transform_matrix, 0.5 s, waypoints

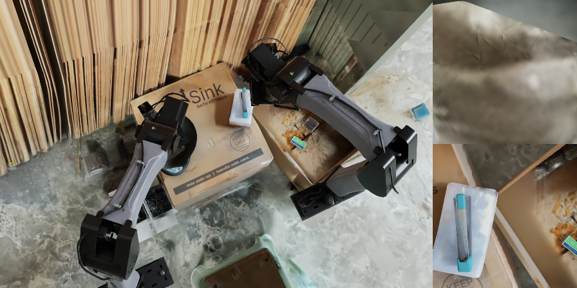R 311 -237 378, 31 -12 -94, -35 -94 0, 60. L 324 61 295, 26 0 -97, 16 -99 5, 50. Camera 34 40 1243, 23 -10 -97, -42 -91 0
right matrix: 0.884 -0.354 0.306 0.311 -0.335 -0.935 -0.116 -0.237 0.327 0.001 -0.945 0.378; gripper: 0.060
left matrix: 0.952 0.158 0.261 0.324 0.164 -0.986 -0.005 0.061 0.257 0.048 -0.965 0.295; gripper: 0.050

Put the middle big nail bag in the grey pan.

right matrix: 0.883 -0.355 0.307 0.311 -0.335 -0.935 -0.117 -0.237 0.328 0.001 -0.945 0.378
left matrix: 0.953 0.141 0.267 0.326 0.151 -0.988 -0.018 0.058 0.262 0.058 -0.963 0.261; gripper: 0.010
